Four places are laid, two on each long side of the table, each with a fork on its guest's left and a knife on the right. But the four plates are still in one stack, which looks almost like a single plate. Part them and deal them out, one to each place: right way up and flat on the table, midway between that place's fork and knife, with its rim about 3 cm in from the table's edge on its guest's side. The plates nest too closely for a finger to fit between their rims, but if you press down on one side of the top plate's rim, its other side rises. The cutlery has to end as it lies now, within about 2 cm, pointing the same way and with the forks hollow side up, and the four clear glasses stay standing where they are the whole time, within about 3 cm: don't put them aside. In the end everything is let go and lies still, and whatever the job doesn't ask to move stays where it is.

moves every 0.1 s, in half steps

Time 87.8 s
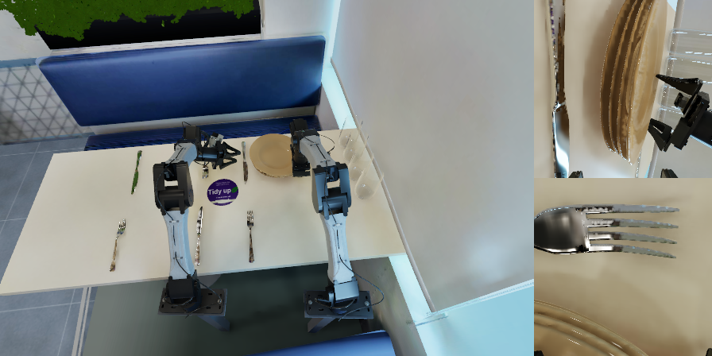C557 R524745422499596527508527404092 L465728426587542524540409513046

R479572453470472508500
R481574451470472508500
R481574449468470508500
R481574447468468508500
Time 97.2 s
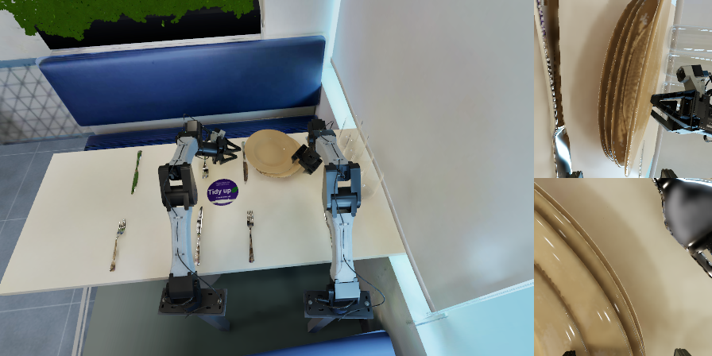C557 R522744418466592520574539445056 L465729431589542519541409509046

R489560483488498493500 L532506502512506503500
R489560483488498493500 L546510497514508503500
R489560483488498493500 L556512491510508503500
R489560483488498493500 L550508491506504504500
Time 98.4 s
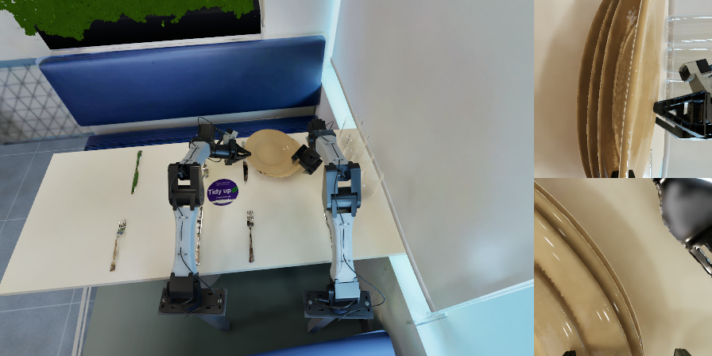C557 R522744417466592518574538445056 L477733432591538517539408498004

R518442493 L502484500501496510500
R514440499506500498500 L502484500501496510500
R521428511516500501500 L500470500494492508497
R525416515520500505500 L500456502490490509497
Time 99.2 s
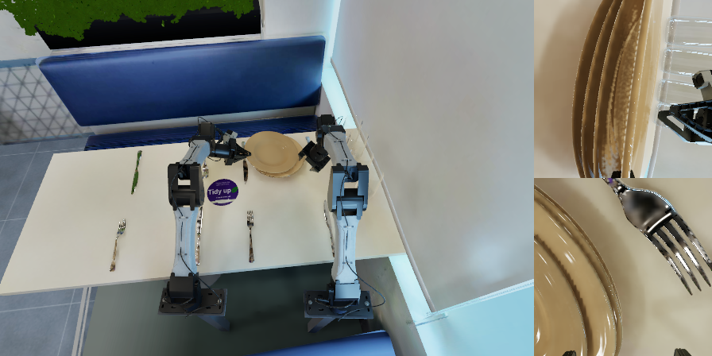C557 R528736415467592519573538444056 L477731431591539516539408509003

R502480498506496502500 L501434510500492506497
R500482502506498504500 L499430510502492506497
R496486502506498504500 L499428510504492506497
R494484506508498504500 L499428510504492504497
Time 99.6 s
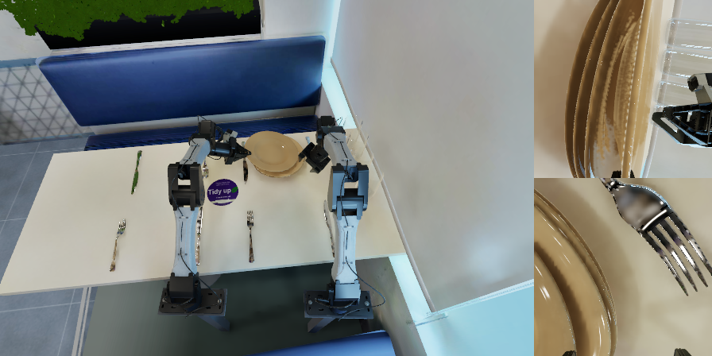C557 R529737414467592519574538444056 L478730431590541515539409512003

R494482506508498504500 L499430510506494504497
R494480506508498504500 L499432510508494504497
R494478506506498504500 L498434508510494503497
R494476504506498504500 L498436508508496504497
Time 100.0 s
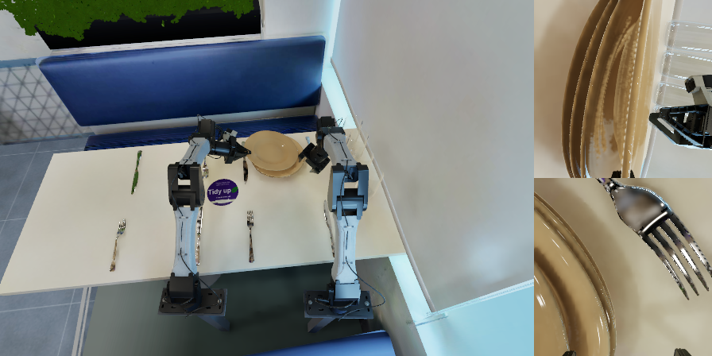C557 R528738415466592519574538444056 L477729431590541516540409513003

R494476506506498504500 L498436506508496504497
R494476506506498502500 L498438506510496503497
R496478506506498502500 L500444506510498501497
R498478506506498502500 L502452502508498500497
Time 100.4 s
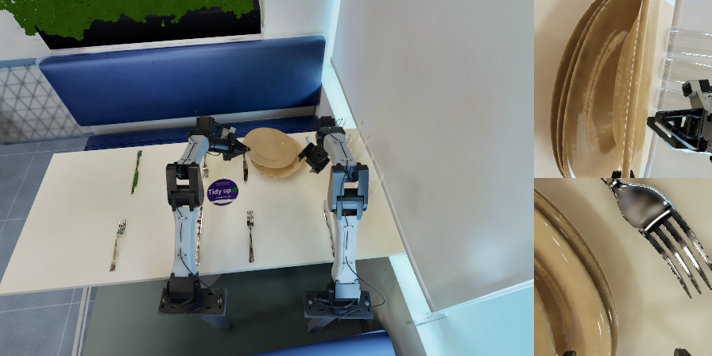C557 R528737415466592519573539444056 L477725432588544519542410513003

R498480504506498502500 L504468498506502496497
R498484504 L506484496
R500492504 L506500494
L506506494
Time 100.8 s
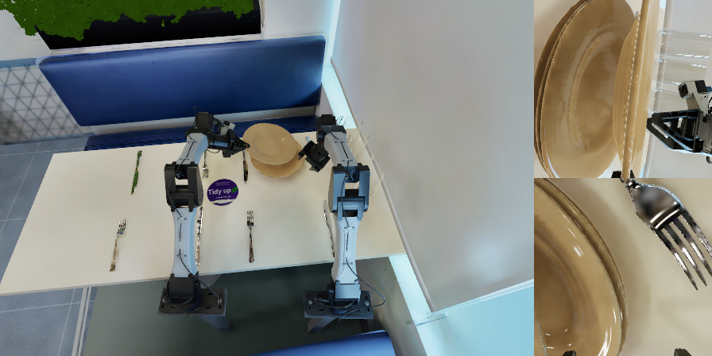C557 R528735415465591521574541446056 L477721433588543521542410510003

R500504502 L504506494
R500504502 L504506496
R500504502 L504508496
L502508498
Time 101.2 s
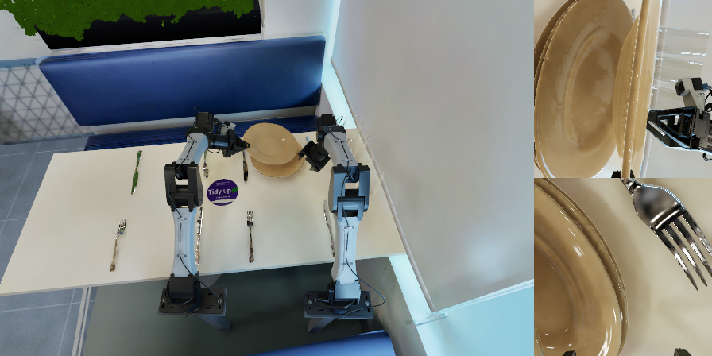C557 R528735415465591521574541446056 L477720432589542520541409510003

L500510498
L500510498
L498510500
L498510500
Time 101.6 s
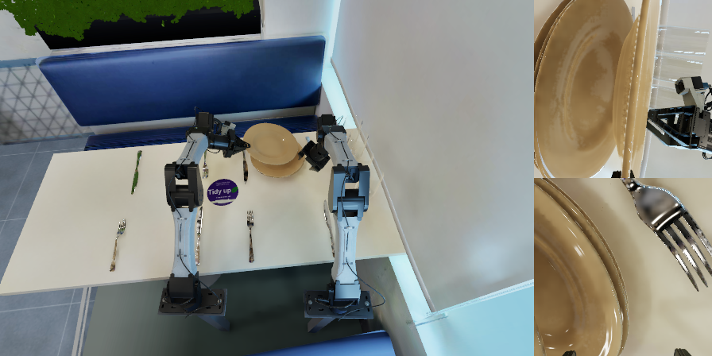C557 R528735415465591521574541446056 L477720432589542519541409510003

L500508500
L498508500
L500508500
L498508500
L498508500
L471508492498490500497
L443508481498482500497
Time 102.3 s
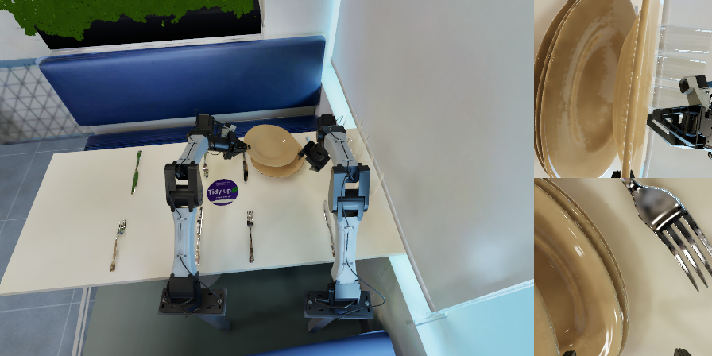C557 R528735415465591521574541446056 L477725430589542519540409511003

L439494480496480500497
L417456489502474502497
L407440492508470504497
L403446486506468504497
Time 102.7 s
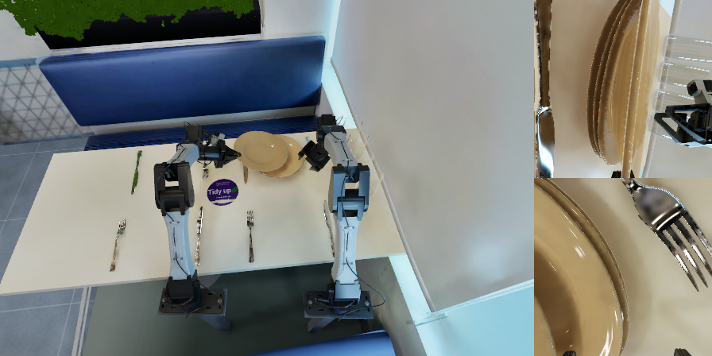C557 R528735415465591521574541446056 L465726426587542528538409516003

L429456490502476502497
L429464490500476502497
R502504500 L425468486502474504497
R502504500 L413466479504470504497
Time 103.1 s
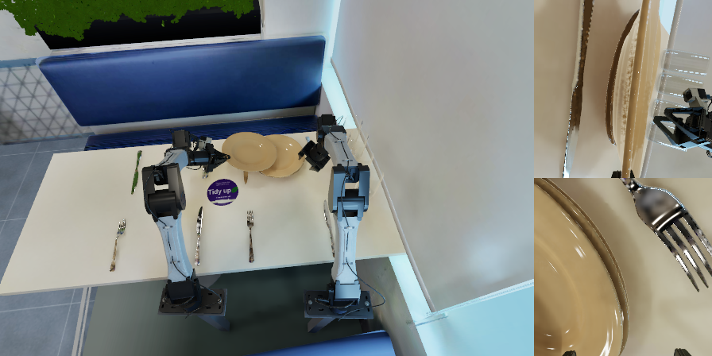C557 R528735415465591522574541446056 L455725422583541537536409521003

R502504500 L423464489504472504497
R502508498 L419468489502470504497
R502512498 L419470485502470504497
R502516496 L410470477500466504497
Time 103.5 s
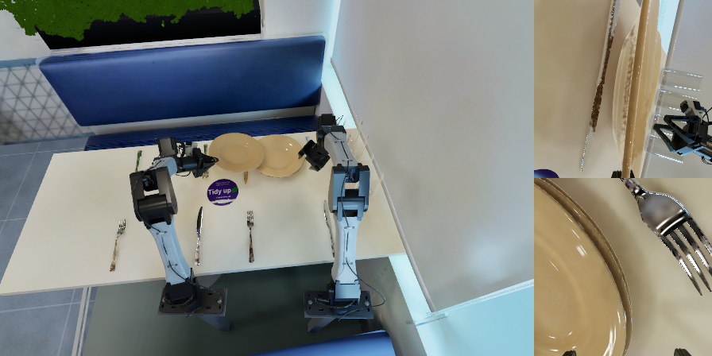C557 R528734416465591523574542447056 L443725418578542547534409525003

R504518492 L423470487502470504497
R503520488 L421468487502470504497
R503524484494502498500 L419470483502468504497
R503528484494502498500 L408472477502464504497
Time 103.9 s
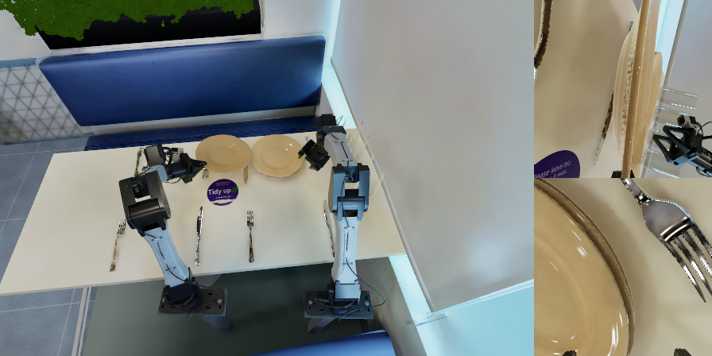C557 R528735417465590524574543447056 L431724414570542557530409529003

R503524482492502498500 L423470487502470504497
R505518484494500498500 L423472485502470504497
R503516486494500498500 L419472483502468504497
R503516486494502498500 L406474476502462504497
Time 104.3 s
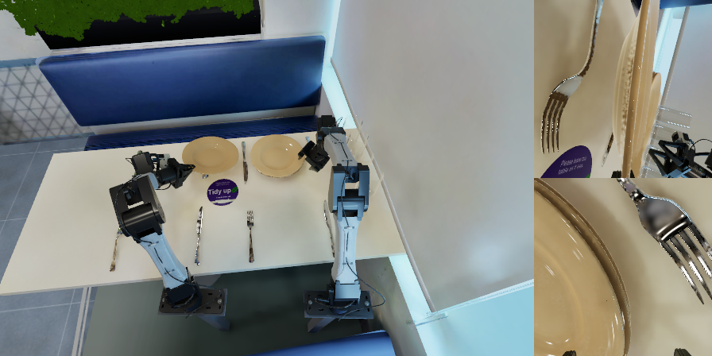C557 R528736417465591524574542447056 L420724410562542566526409533003

R505516486494502498500 L423474485502468504497
R503516486494500498500 L423476485500468504497
R503512488 L419480481500468504497
R504506494 L406482476502464504497
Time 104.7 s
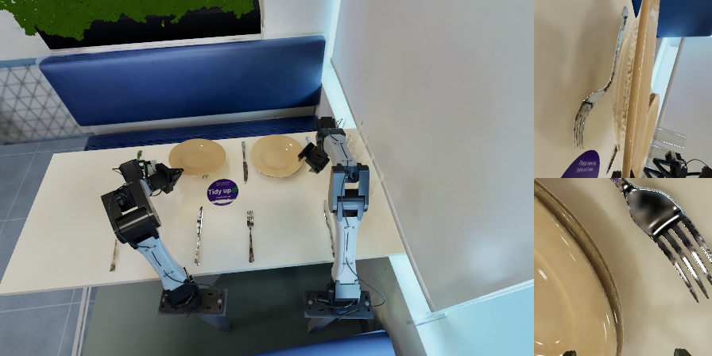C557 R528738415465591522574541446056 L409724406553542574521409537003

R504504496 L396490476502466506497
L401500480502470504497
L411504483502476506497
L433506488500482504497
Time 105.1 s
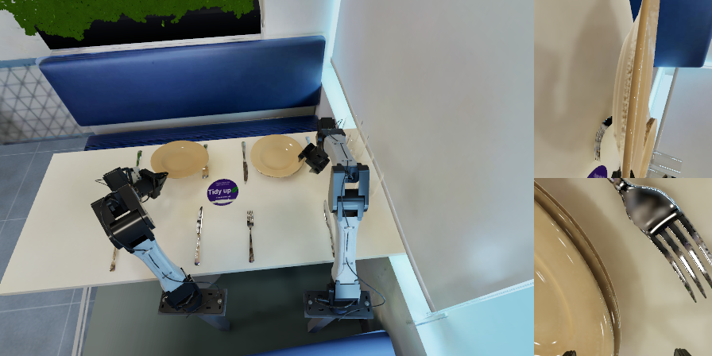C557 R528738415465591522574541446056 L395724402542541581517409538003

L445518491498488502497
L454526497498492502497
L454530501498494502497
L454520505500494504497
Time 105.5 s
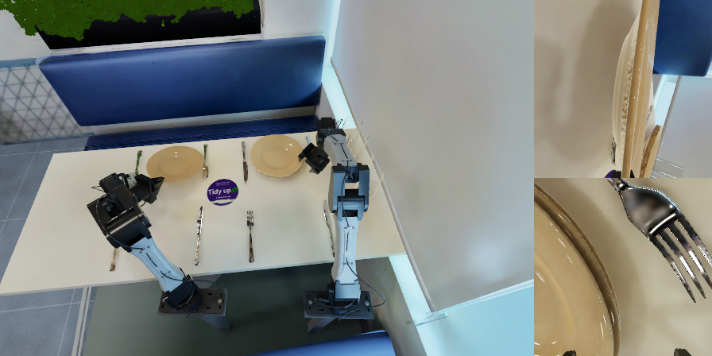C557 R528738415465591522574541446056 L391730400540543581514410541003

L456506509504496506497
L459498510506496508497
L465494510506496508497
L467498510504496506497
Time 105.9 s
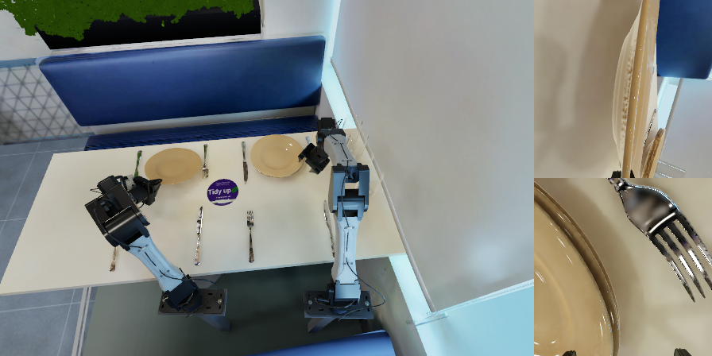C557 R528738415465591521574541446056 L388732400540543581514410541003

L467500514504498506497
L465504514504496506497
L469500512504496506497
L473496510504496506497
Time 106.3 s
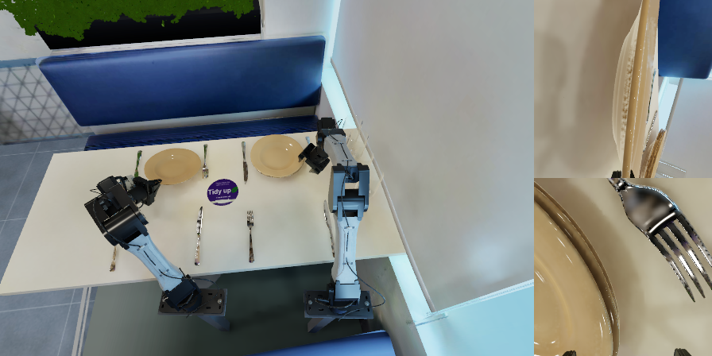C557 R528738415465591521574541446056 L387733400540543581514410541003

L473494512504496506497
L473496512504496506497
L473496510504496506497
L473494510502496508497
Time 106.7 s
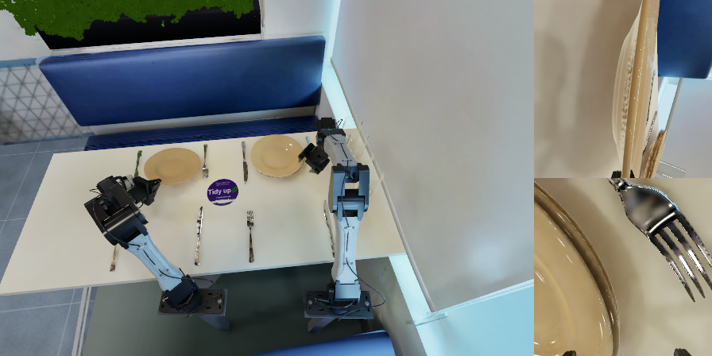C557 R528738415465591521574541446056 L386733401540542581515409540003

L476494507502496506497
L484494507502496506497
L492502502
L496504500
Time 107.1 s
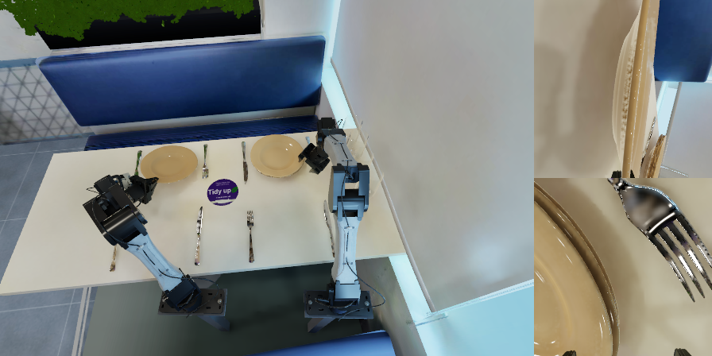C557 R528738415465591521574541446056 L384732402538542583517409538003

L498504500
hold
hold
hold
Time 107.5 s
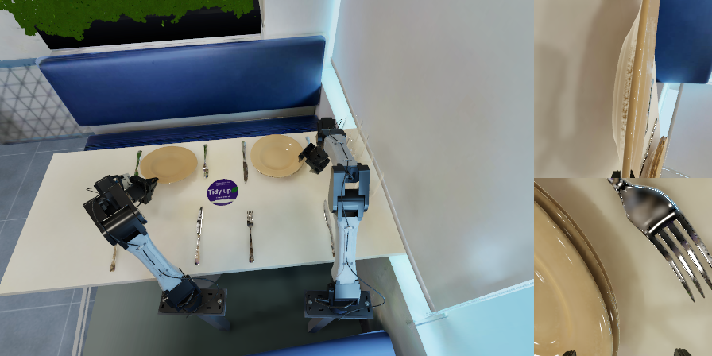C557 R528738415465591521574541446056 L384733402537542583517409539003

hold
L500506500500500498508
L500512500
L500520496498500498514
L500524494498500498510
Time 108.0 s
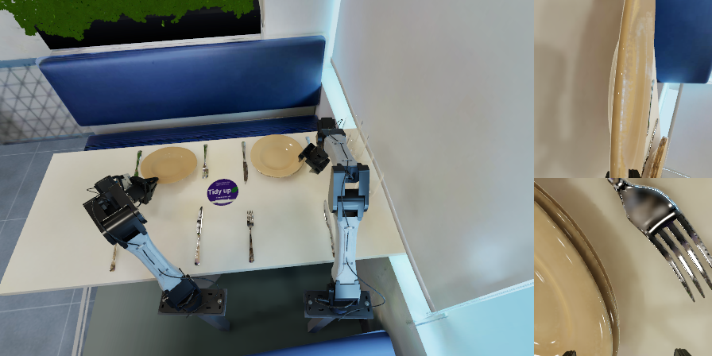C557 R528738415465591521574541446056 L383733402537542583517409538012

L499528490498500498516
L499530488498500498510
L501532486496500496516
L503532484496500496511
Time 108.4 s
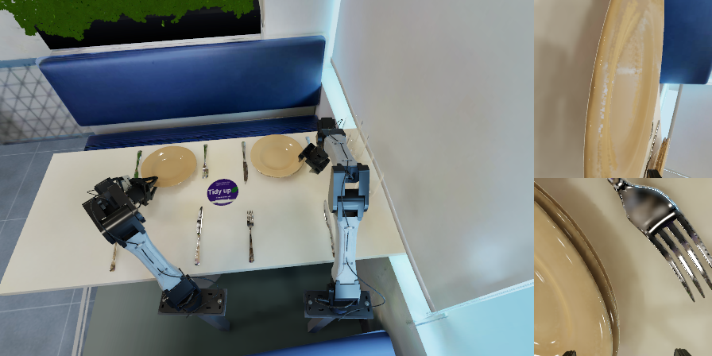C557 R528738415465591521574541446056 L382736402537541583517409538032

L501526478496500498505
L498518472
R502512502 L496506460
R506526506502502502500 L495496450
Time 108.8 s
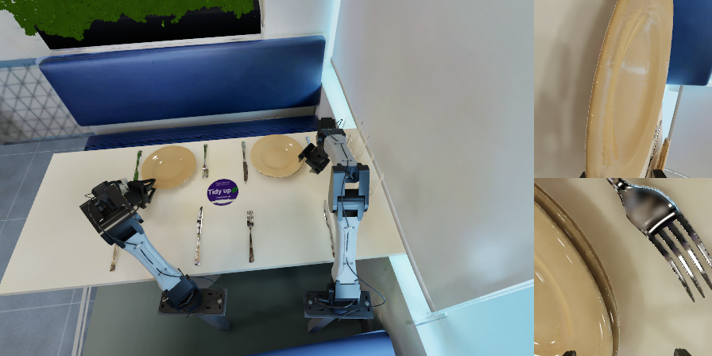C557 R528738415465591522574541446056 L380737398537542583515409539035

R506536504 L501468454498504500500
R506542498 L506438462502506504500
R504540494494500500500 L531420488507516510500
R502540492494500498500 L551418509509524513500
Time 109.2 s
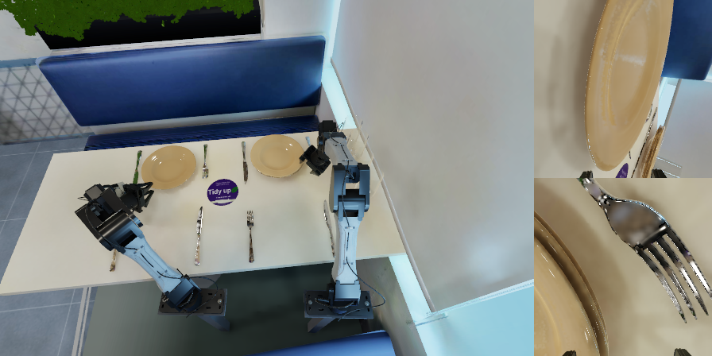C557 R529741415465591523573542446056 L381732393541543580512410542035

R502538494494500498500 L545438515511520513500
R503544490492500498500 L562452526511524513506
R503546490492500498500 L574462530507528510506
R503550488490500497500 L586462537506532508500
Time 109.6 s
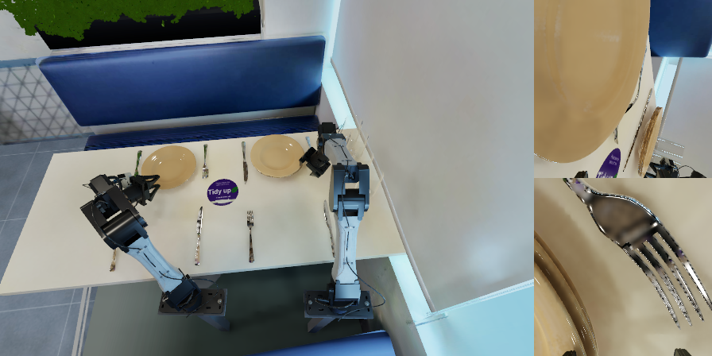C557 R529744414465591522573541446056 L391726397550542576519409537040

R504544492492500496500 L564466528509524510500
R502544492492500496500 L562476526508524508500
R501548490490500497500 L572484526504526506500
R501552488490500497500 L582484533504530506500
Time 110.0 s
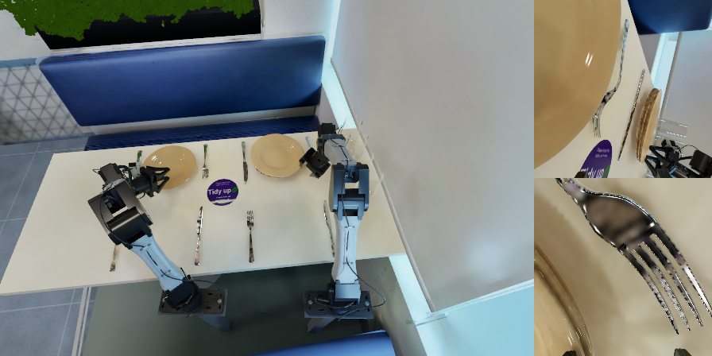C557 R529744414465591521573541445056 L401721403558541570526409531040

R501552488490500495500 L570494526504524504500
R495550490490500495500 L570506526502524504500
R491550490488500495500 L574516526498526502500
R490550493488500495500 L582516531498530502500
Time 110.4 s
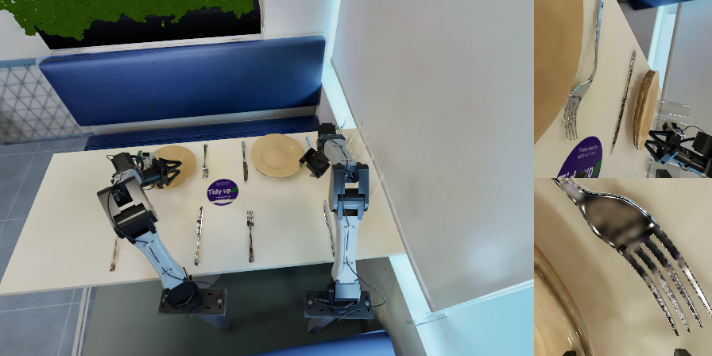C557 R529744414465591521573540445056 L412720408567540563531408525040

R492548494490500495500 L570514524500526504500
R486546497490500495500 L570512524502526504500
R482546497490498493500 L574512526502526504500
R476546499488498493500 L580514531502530504500
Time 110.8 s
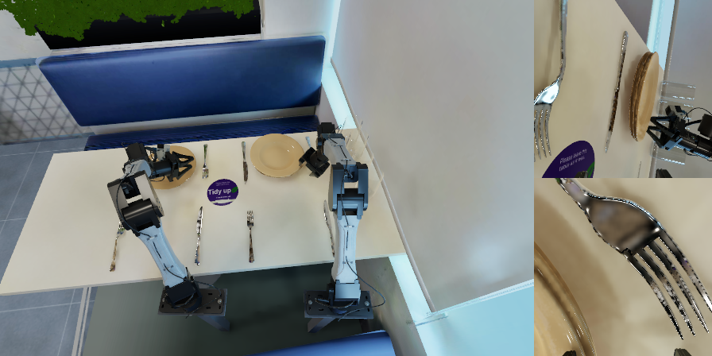C557 R529744415466592520574540445056 L423720414574540554536409519040

R476546497488498493500 L571516520500526502500
R476546497490498493500 L569514522502526502500
R476546495488500493500 L574514524502526504500
R474546496488500493500 L580512531502530504500
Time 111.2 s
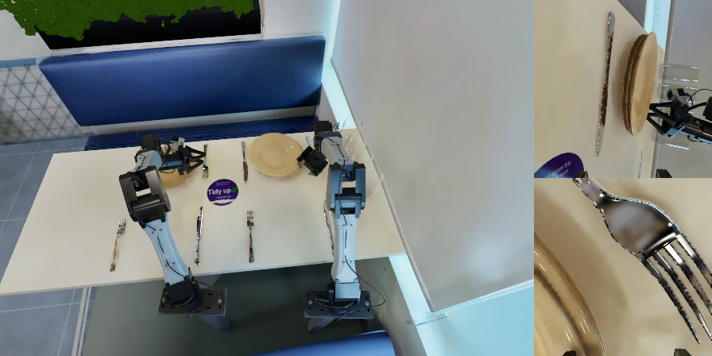C557 R528745416467592519575538445056 L434720419581540543538409514040

R474548494488500495500 L569514520500526504500
R474548494488500495500 L569516522504526504500
R476548493488500493500 L572516524504526504500
R474548496488498493500 L580516529504530504500
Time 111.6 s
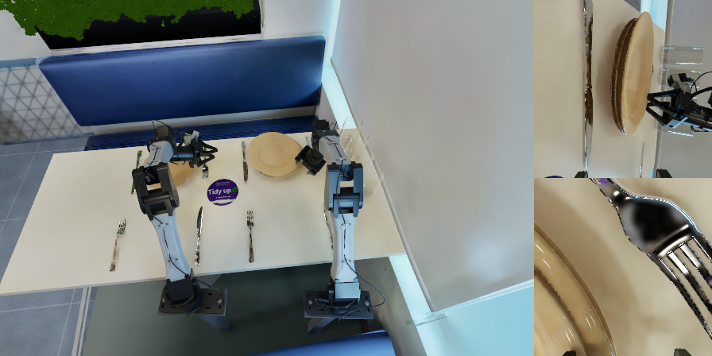C557 R526745417468593518575536445056 L445720424585541532541409508040

R476548493488498493500 L565518516502524502500
R474548494488500493500 L565522516504522502500
R474548494486500493500 L561524512502518502500
R474550494486500493500 L557524515500516502500
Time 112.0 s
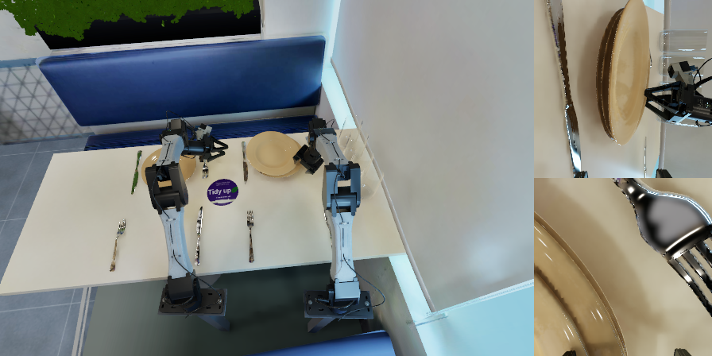C557 R525745418470594517576534444056 L455721429588541524542409500040

R474550496488498495500 L556530507496512502500
R474550494490500495500 L550532501496510502500
R476548493490500495500 L540532500496506502500
R477548491490500495500 L530530500
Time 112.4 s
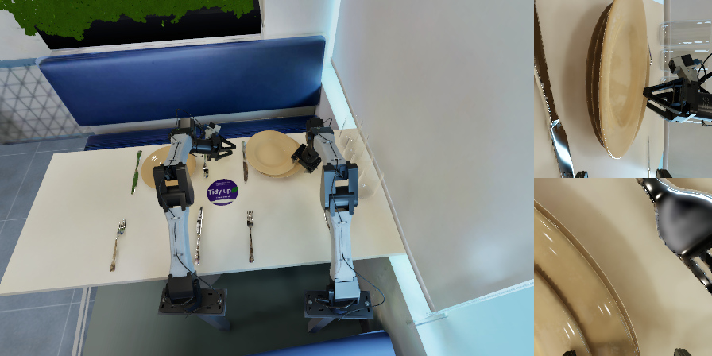C557 R523745418471594516576533444056 L462722430589540521542409495040

R479548491490500497500 L522528497492500500500
R481548489490500497500 L521532491488500501500
R481548489490498497500 L525538486484500501500
R483548489490498497500 L527538486484502501500
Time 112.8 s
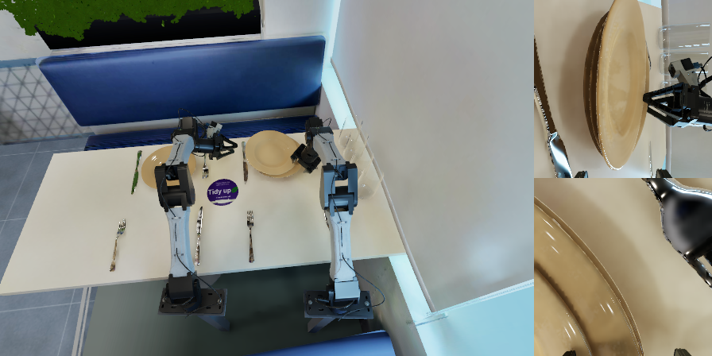C557 R523745419471594517576533444056 L463723432589540522542409494040

R483548489490498497500 L529538486484502501500
R485548487490500497500 L527538486486500501500
R491546485488500497500 L519538487486500503500
R493546484488500497500 L515536481482500501500
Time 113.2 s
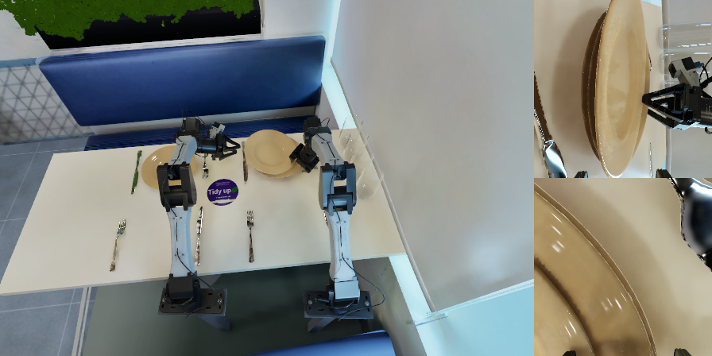C557 R521745419471594517576533445056 L465724432589539522542409494040

R493546484488500497500 L513528483486500503500
R497544482488500497500 L513528485486500503500
R497544482488500497500 L511528483486500503500
R497544482490500497500 L509522487490500503500
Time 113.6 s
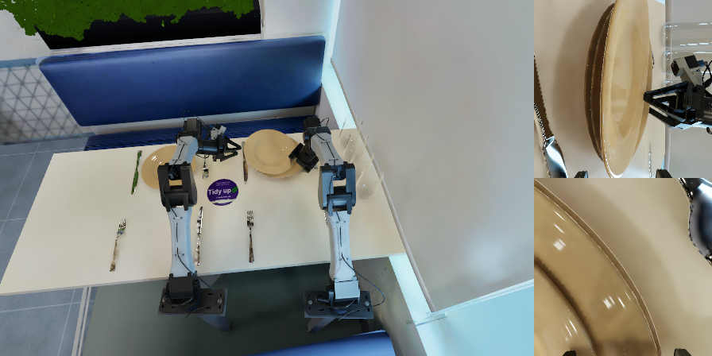C557 R521745420471594517576533445056 L466726431589540521542409497040

R497544482490500497500 L505516490492500502500
R499544480488500497500 L502508496
R499544480488500497500
R497544480488500497500
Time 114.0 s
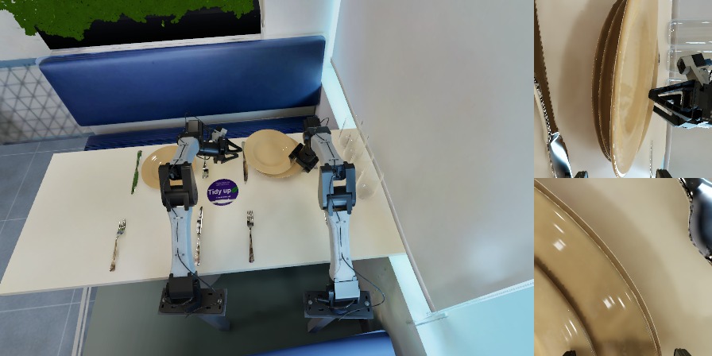C557 R521745420471594517576533445056 L467728430589542520543410499040

R497544480488500497500
R499544482488500497500
R499544482488500497500 L512508503
R499544482488500497500 L525516509504502500500
R497544482488500497500 L533524510
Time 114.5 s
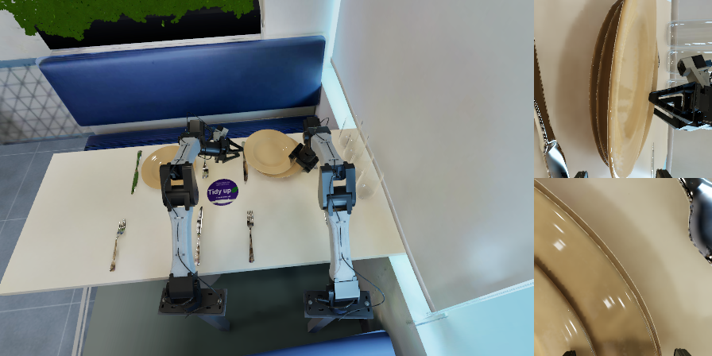C557 R521745420471594517576533445056 L469728431589541520543410497040

R497544482488500497500 L537530510500502500500
R497544482490500497500 L534534506
R497544482490500497500 L530536506
R499544480488500497500 L520530503494498500493
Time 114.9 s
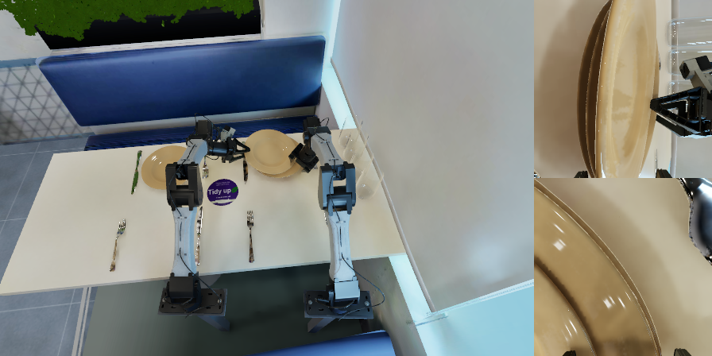C557 R521745420471594517576533445056 L475730433589541520543410495039

R499544480488500497500 L510524501494498500493
R499534486492500496500 L504520502496498500476
R501522490494502498500 L500518502498498500479
R502502494496502498500 L502518502498500500477
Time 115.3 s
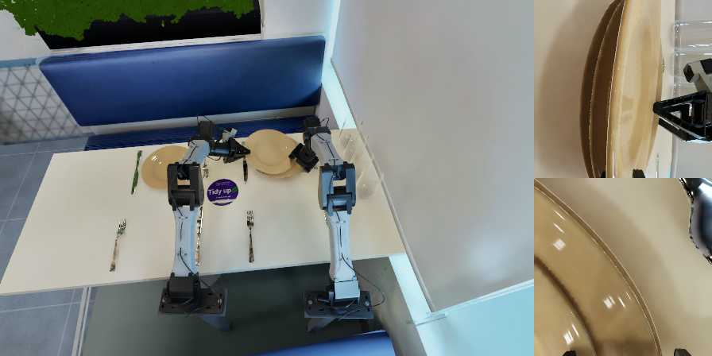C557 R521745420471594517576533444056 L476732433588542520544410497009

R504482498500502500500 L504514500498500498486
R512456495 L506504500
R520434493 L506502502
R520436499 L504504502
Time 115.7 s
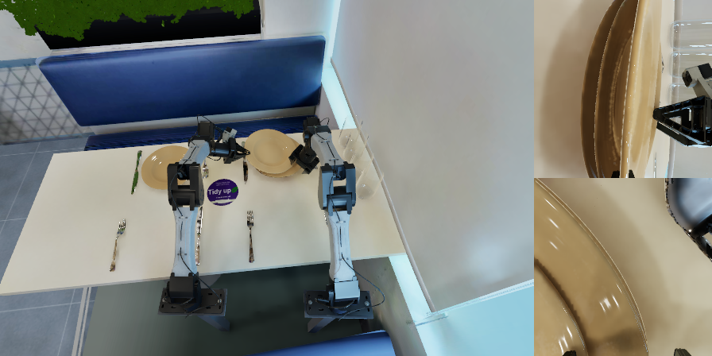C557 R521745416472595511576529442056 L476732433589541520543410498003

R530426506516500507494 L504488502496498500497
R542414503525500515494 L504474502490496499497
R546420499523500515500 L504464502488494499497
R538424500519500513500 L502456508492494498497
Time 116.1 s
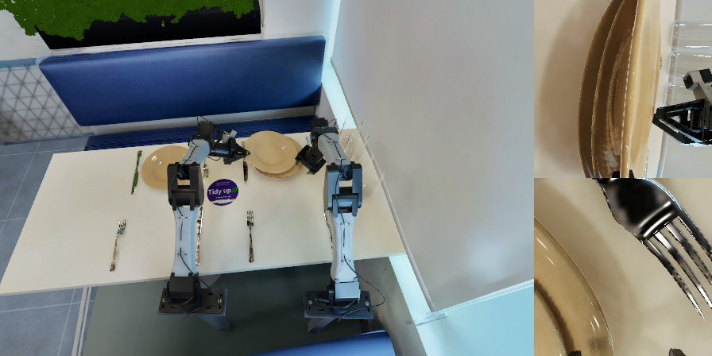C557 R527742415470594514575532442050 L476731432589542518541409506003

R518434503519498509500 L503452510496494500497
R508442502516496507500 L503448512498496500497
R506442504514496507500 L501448512
R502442508516496507500 L501450514504496500497
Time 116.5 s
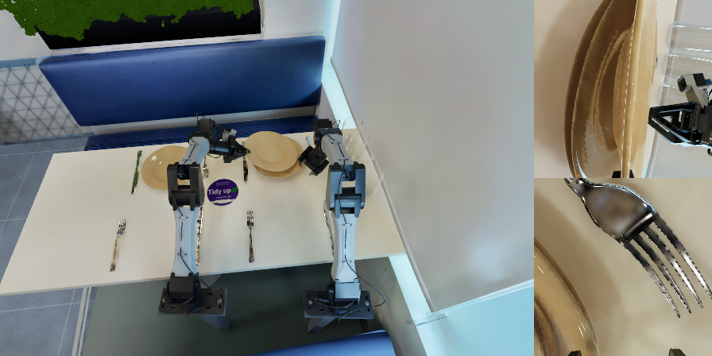C557 R529743414469594514575533442050 L477729432589543517541410512003

R501444512516498507500 L501452514506496500497
R499448512516498507500 L499448512506496498497
R499444512516498507500 L499448514508498498497
R501444510514498507500 L499450512508498500497
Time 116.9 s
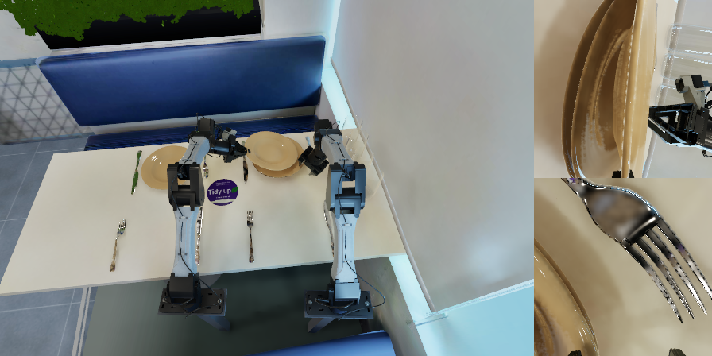C557 R529743414469594515575534443050 L477728432589543517541410515003

R501444510514498507500 L499450514510498499497
R501442510514498507500 L501454512512500497497
R501444510514498507500 L501454512512500497497
R501444510514498505500 L499456512512500497497
